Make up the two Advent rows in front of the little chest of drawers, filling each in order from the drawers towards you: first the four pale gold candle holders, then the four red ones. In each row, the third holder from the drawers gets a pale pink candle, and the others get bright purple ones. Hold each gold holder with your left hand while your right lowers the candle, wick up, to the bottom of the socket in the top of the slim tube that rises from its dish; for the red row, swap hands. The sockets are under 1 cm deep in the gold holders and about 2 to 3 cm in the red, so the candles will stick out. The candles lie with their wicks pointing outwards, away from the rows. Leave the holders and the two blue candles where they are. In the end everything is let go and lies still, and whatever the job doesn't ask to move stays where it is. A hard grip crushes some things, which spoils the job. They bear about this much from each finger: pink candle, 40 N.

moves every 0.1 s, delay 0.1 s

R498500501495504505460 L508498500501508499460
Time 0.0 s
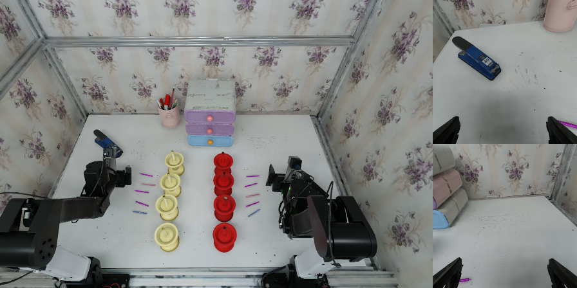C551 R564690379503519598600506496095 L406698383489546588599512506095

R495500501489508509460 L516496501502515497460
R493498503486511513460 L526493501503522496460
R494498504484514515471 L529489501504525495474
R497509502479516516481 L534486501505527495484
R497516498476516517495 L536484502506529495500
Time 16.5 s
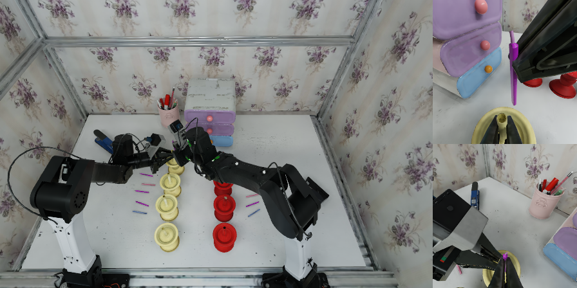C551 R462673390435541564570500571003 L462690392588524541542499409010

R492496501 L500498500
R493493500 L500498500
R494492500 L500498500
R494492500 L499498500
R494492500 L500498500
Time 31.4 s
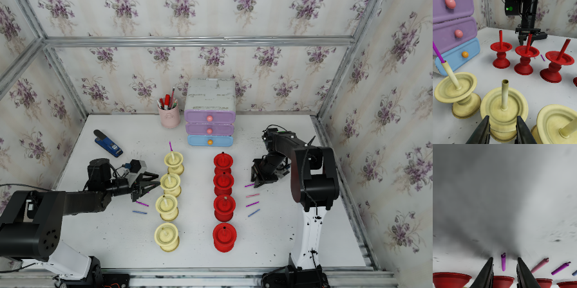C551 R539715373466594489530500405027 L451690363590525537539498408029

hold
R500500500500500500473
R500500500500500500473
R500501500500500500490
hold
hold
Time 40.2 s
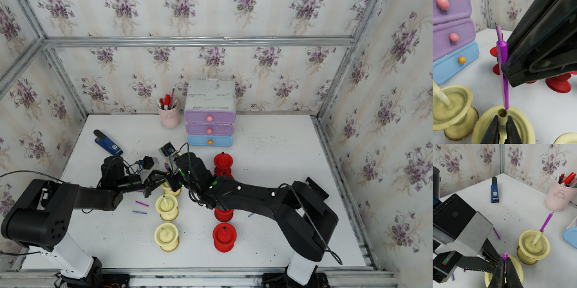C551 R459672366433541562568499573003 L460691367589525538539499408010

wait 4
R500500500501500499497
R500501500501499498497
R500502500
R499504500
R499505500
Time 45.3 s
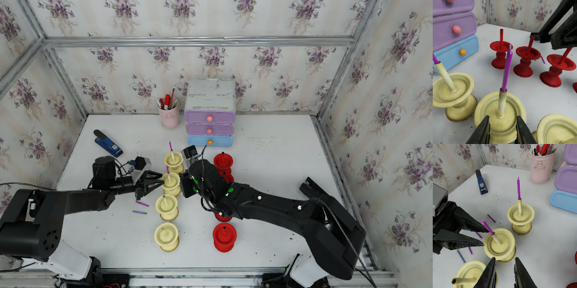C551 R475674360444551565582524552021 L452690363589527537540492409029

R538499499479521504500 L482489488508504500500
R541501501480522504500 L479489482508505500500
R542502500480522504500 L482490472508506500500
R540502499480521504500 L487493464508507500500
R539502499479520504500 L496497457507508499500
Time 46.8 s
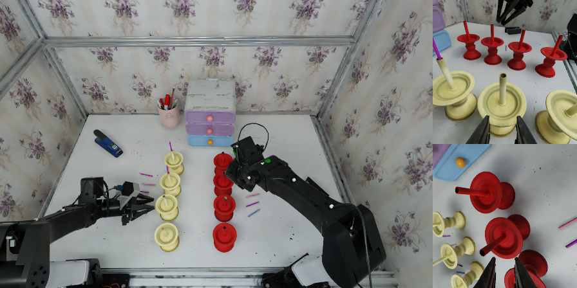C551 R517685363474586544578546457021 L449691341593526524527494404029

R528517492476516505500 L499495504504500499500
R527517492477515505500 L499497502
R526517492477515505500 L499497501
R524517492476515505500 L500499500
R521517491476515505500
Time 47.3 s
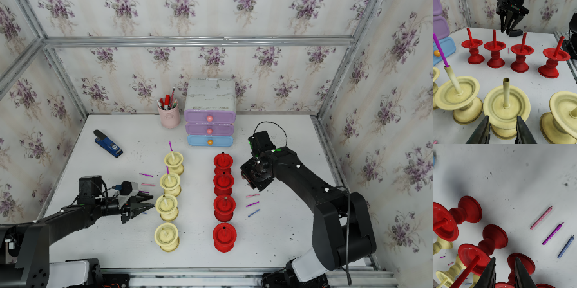C551 R530694364476593527561536429021 L449690342593524526527499404029

R519517490476516506500
R517517489477515505500
R510511489482511504500
R507509489483509504500
R505507489484509504500
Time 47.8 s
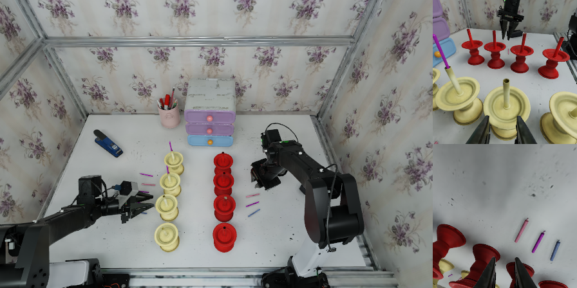C551 R537702365473596510542521412021 L449690342594524526527499404029

R506508491484509504500
R505507489486507502500
R502505488487506502500
R501503489487506502500
R501504490487506502500
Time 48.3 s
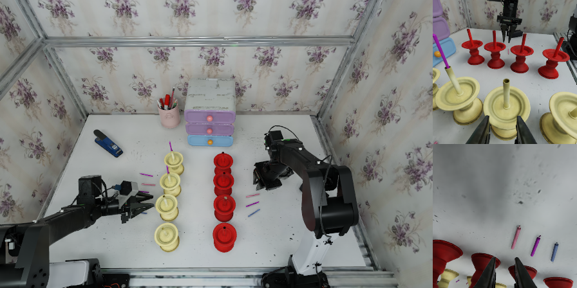C551 R539706365471596503533513406021 L449690342594524526527499404029

R502505490486507502500
R501506488486506502500
R501503488488505502500
R500500488490503502500
R500497488492501501500
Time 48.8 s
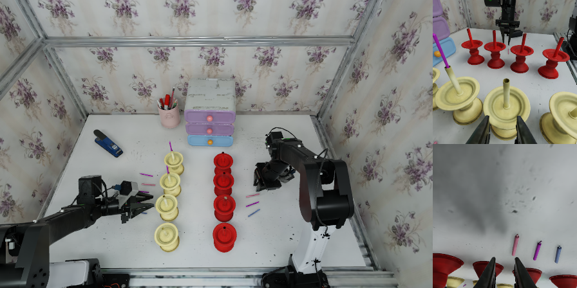C551 R540709365468595497525506403021 L449690342594524526527498404029

R500496488493500501500
R500497488493500500500
R500496489493500500500
R500497489493500500500
R500498490494499500500
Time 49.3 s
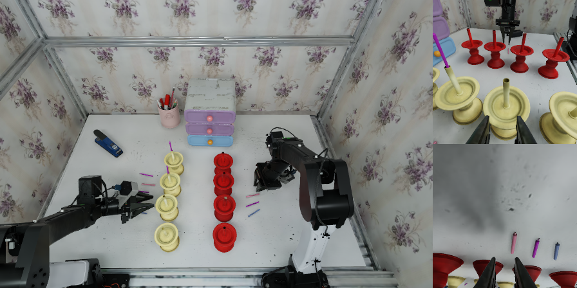C551 R540708365467594496524504403021 L449690342594524526527498404029

R500500491496499500500
R500501494
R500501498
hold
hold
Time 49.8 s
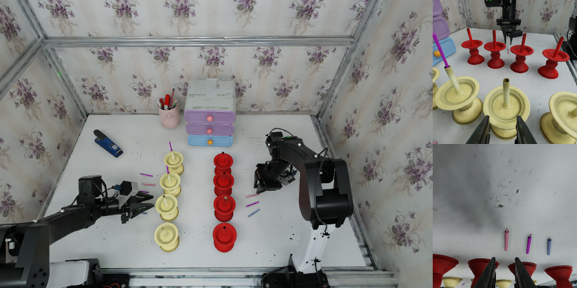C551 R540708363467594491524499403021 L449690342594524526527498404029

hold
R500503499
R500506499
R500509498500500500500
R500511498
R500512498
R500512499
R500512500
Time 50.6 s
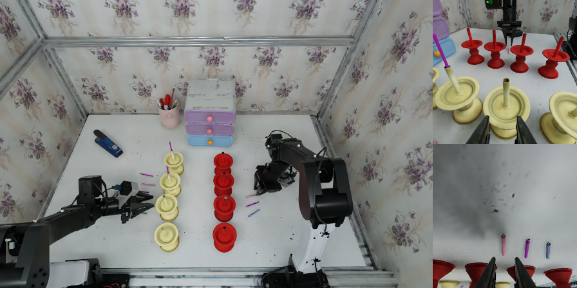C551 R540710362467594490524498403021 L449690342594524526527498404029

R500513501
R499511501
R499510502
R499509501
R499510501
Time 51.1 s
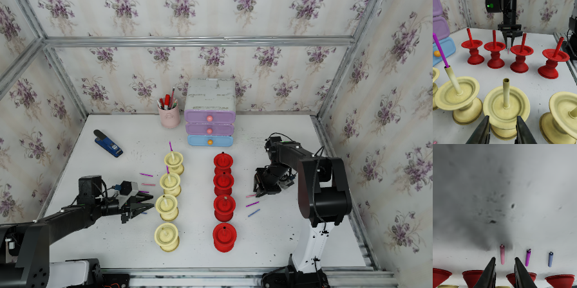C551 R540713361467594490524498403022 L449690342594524526527498404029

R500511500
R500511500
R499511501
R499510501
R500500500
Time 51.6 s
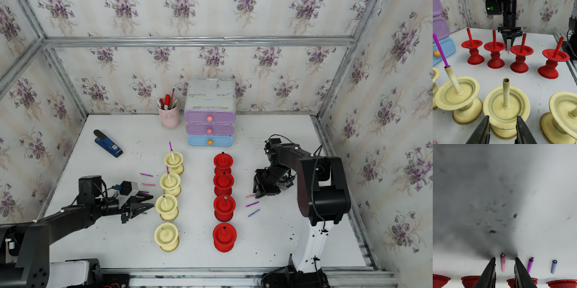C551 R540715362467594491524499403022 L449690342594524526527498404029

R500500500
hold
hold
R500500500500500500483
R500500500500500500483
R500500500500500500493
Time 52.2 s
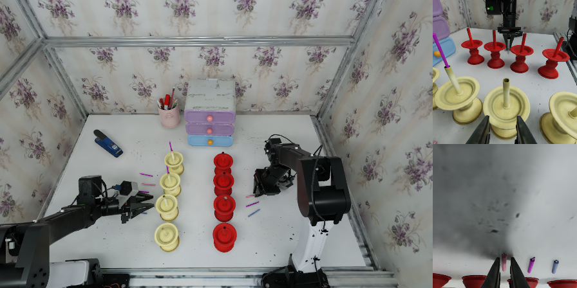C551 R539715362467594491524499403004 L449690342594524526527498404029

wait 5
R500494500
R500488500
R500479500506495498500 L503501501
R499470502513489497500 L507501501
R498462503519484496500 L511501503
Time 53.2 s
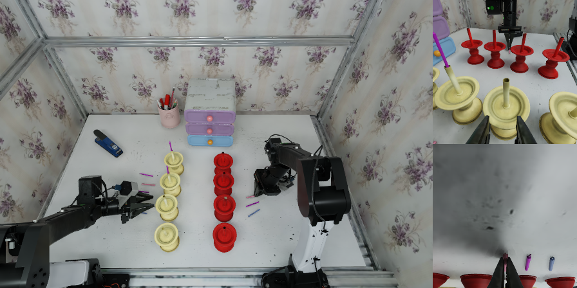C551 R540713361467594491525499403004 L449690342594524525527498404029

R497460501522481494500 L513501505
R495463495521480493500 L513500509502498501500
R494466492520480492500 L513499511502497501500
R492466492521480492500 L513497512503496501500
R490465493521480492500 L513497512503496501500
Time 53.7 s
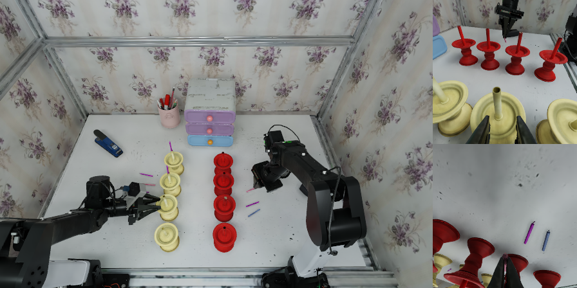C551 R537699361471595508545521413004 L455692341594525522524495403029

R487465492522480492500 L511496513503496501500
R485466492522481493500 L510496513503496501500
R482467490522481493500 L506496512504496500500
R480468490523481493500 L503495510504497500500
R478468490524482493500 L500495509504497500500
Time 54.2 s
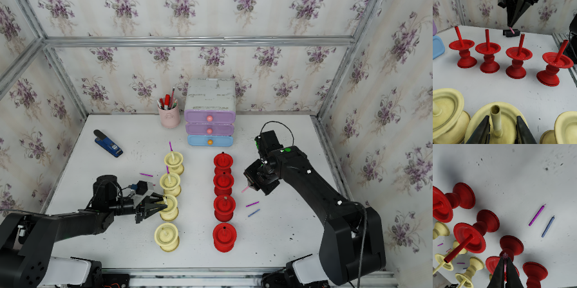C551 R530686355473593524566536434004 L460692343594525523525495403029

R476469491524483493500 L500495507503497500500
R473470492525483493500 L500496506503498500500
R471470494526484494500 L500496506503498500500
R470472494527484495500 L500497504503499500500
R469472495527485496500 L500498503
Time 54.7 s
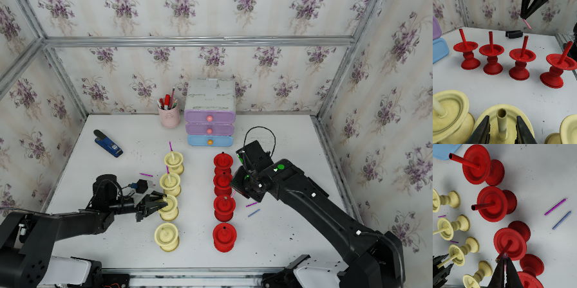C551 R518676347472588538583542464004 L460691344594525525527497404029

R467472496528485496500 L500499502501499500478
R465472496528485497500 L500500501500500500478
R464474496528486497500 L500500500500500500488
R464474497528486498500
R463475498528486499500
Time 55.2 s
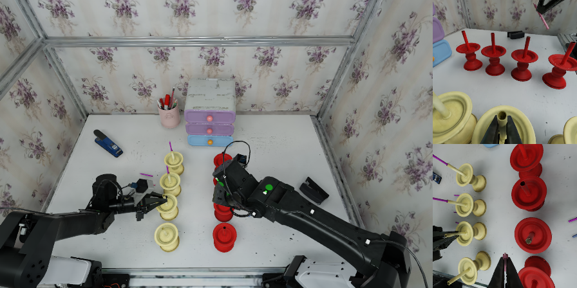C551 R503671340466579551591541498004 L460691345593524527528498404010

R462476498528486500500
R460479499528486500500 L500501499
R458481499528485500500 L500502499
R457484501528485501500
R457484501528485501500
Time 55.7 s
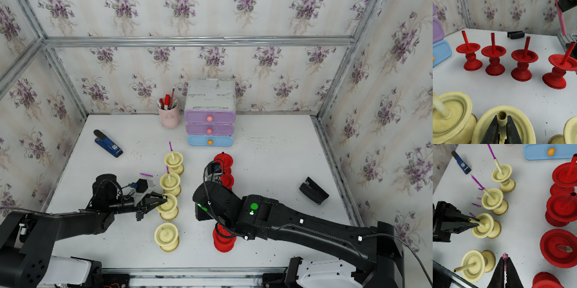C551 R489669334457567560590531530004 L460691345593524527528499404010

R457485503527484502500
R458485503526484503500 L500502499
R468484505521489505500 L500502499
R471484505520490505500 L500502499
R473484506519490506500 L500502499
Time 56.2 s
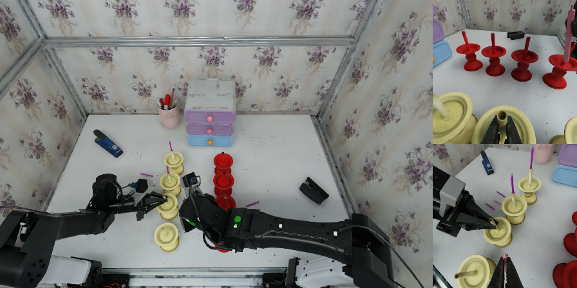C551 R476671333446555564582515556004 L460691345593524527528499404009

R474487506518490505500 L499502499
R479487504515492505500 L500502499
R481486504513492506500 L500502499
R483485504512493507500 L500502499
R485488504511493506500
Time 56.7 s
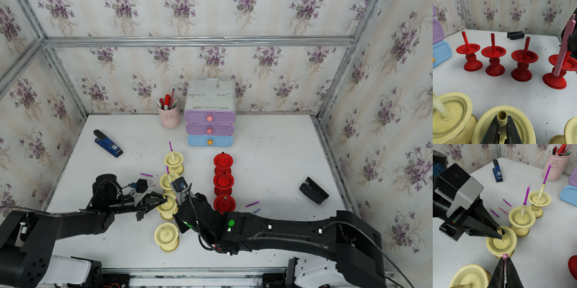C551 R471673335441548565576505565004 L460691345593524527528499404009

R485490504510493506500
R485490504510492506500
R486489505510493506500
R488487505508495507500
R490484503506496507500
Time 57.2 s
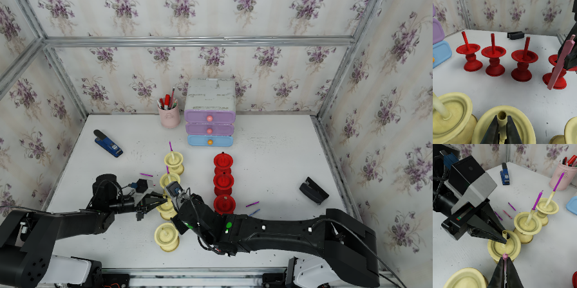C551 R468675335436544563570498571004 L460691345593524526527499404009

R492483503505498508500
R494484503504499508500
R495485503503500507500
R496487503503500507500
R496488503502500506500
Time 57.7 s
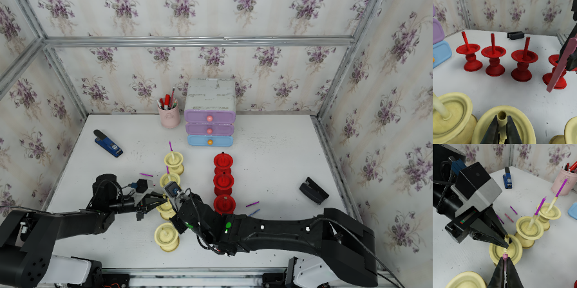C551 R467674335434541563568498573004 L460691345593524526527499404009

R497490502502500505500
R498492501501500504500
R499495500
hold
hold
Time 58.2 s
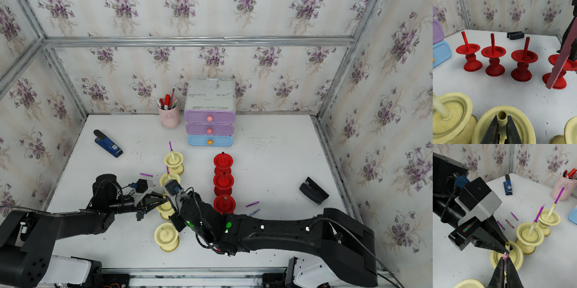C551 R466671336432537564568500573004 L460691345594524526527499404009

hold
R497499504 L500500499
R494498508 L500499500
R490497512
R486496514
R486492511
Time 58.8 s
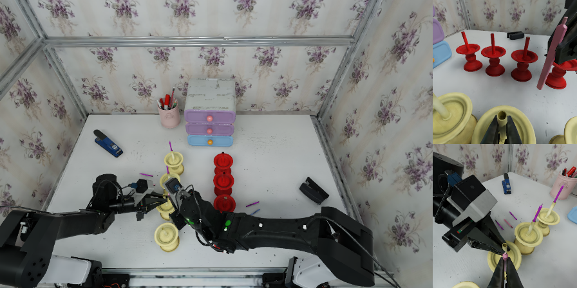C551 R465673339433538564569500572004 L460691345594524526527499404009

R487491510
R487492509
R487493509
R488494508
R489495507
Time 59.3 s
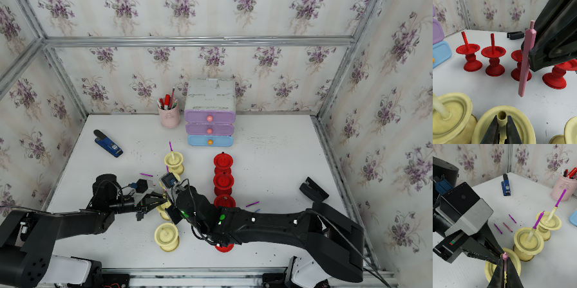C551 R462673342433538564569500572004 L460691345594524526527499404009

R489497507
R489498507
R491497506
R492494504
R493492504
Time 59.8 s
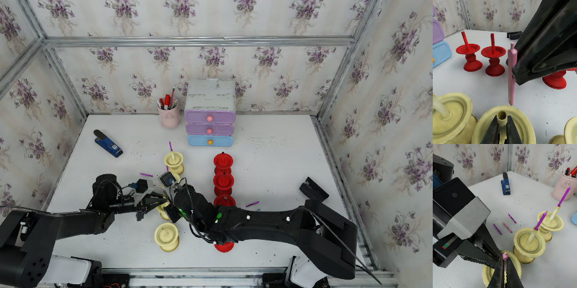C551 R461675344433539564569499572004 L460691345594524526527499404009

R493492503
R493493503
R493493503
R494493503
R495494502
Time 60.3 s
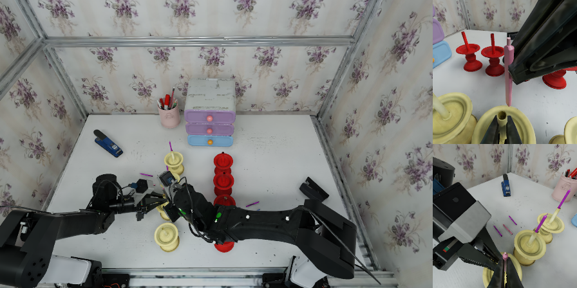C551 R460674344433537564569500573004 L460691345594524526527499404009

R497497501
hold
hold
hold
hold
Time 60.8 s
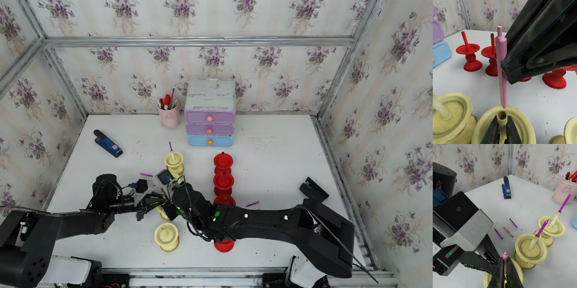C551 R459673344432537564569500573004 L460691345594524526527499404009

hold
R500500500499501501500
R500501500497501502500
R500501500497501502500
R500501500498501502500
R500503500
R500504500498501500500
R500506500
R500506500
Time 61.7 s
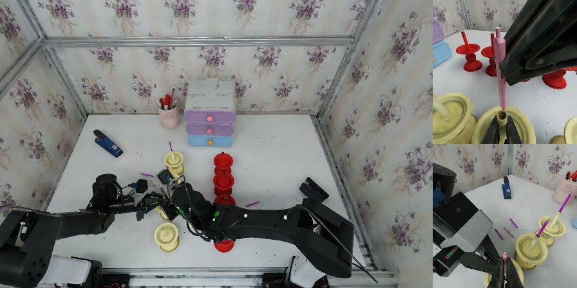C551 R459673345432537564569501572004 L460691345594524526527499404009

R500507500
R500507500498501500500
R500507500
R500506500498501500500
R500506500
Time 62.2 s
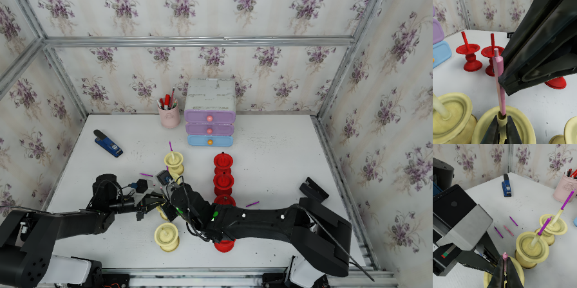C551 R459675345433538564569500572004 L460691345594524526527499404009

R500507499497501499500
R500509499497501499500
R501510499497501498500
R501511499497500498500
R501510499497500498500
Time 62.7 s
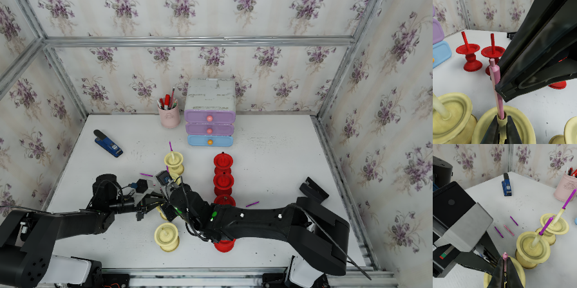C551 R458676345433539564569500572004 L460691345594524526527499404009

R501511499497500498500
R502511499497501498500
R502511499497501498500
R502512499497501498500
R501513499497501498500
R501514499497501497500
R500500500500500500500
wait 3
R500500500500500500519
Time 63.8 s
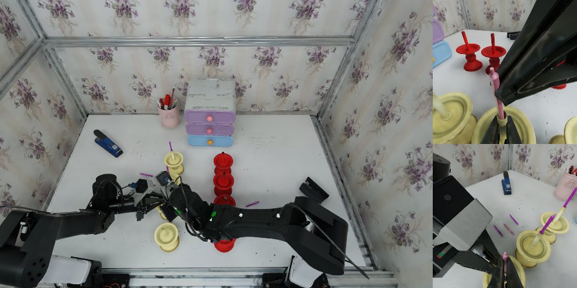C551 R458677345434539564569500572004 L460691345594524526527499404009

R500501500500500500519
R500501500500500500512
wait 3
R504499497 L500496501
R508498493 L500494500
R515494486 L500491501500500501521
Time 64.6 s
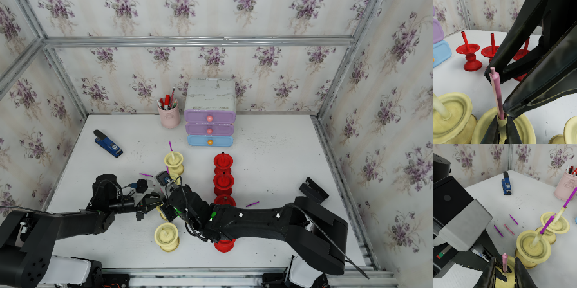C551 R458677345434539564569500572022 L460691345594524526527499404009

R522491480 L500489502500500500521
R526485481493506501500 L497484503503499500514
R525483484487512501500 L495475507508499499500
R529488490481517501500 L489472506510500498500
R534490495479520501500 L483473506510500498500
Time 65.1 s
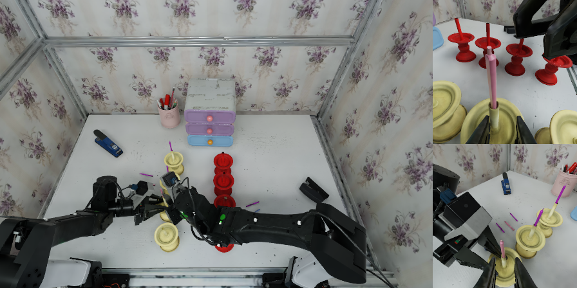C551 R463671340435541564572506570022 L459693341593529524528490404029

R541496498478522501500 L480475504510501498500
R546500499477522501500 L480476501511503498500
R549505502476522501500 L483479499511504497500
R551507504476523501500 L486481499511505497500
R551509505476522501500 L486482490511508497500
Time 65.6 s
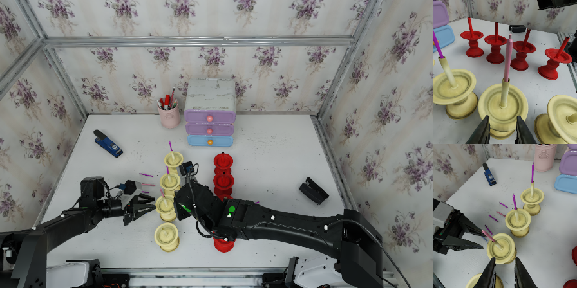C551 R475667340447554565584525548022 L450692341592529527531490406029

R549510502476521502500 L484482484511511498500
R549512500476520502500 L490485472510513498500
R549513499476519502500 L498490459508515497500
R536509496482513502500 L503490465508512496500
R535510496482513502500 L508490467508511496500
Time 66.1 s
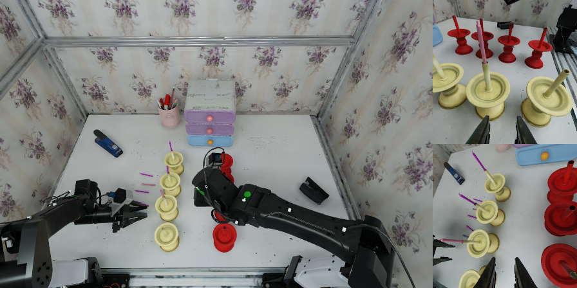C551 R493671345462571560592538513022 L445692330594530515518491402029

R536511497481514502500 L511490469509510497500
R530508497485511502500 L509490479509507497500
R533509497484513502500 L515491481508507497500
R534511496482513503500 L520492486507508497500
R539515498479516503500 L517492493507505497500
